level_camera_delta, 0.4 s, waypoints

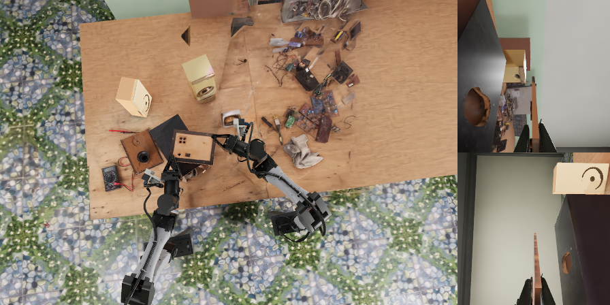R -53 1009 258, -91 1 40, 2 100 1, 6. L -218 1012 172, -2 0 100, 0 -100 0, 7. Camera 1307, 0 98 19, 100 0 0

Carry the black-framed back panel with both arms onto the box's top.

R426521524500502500494 L430520523501499501493
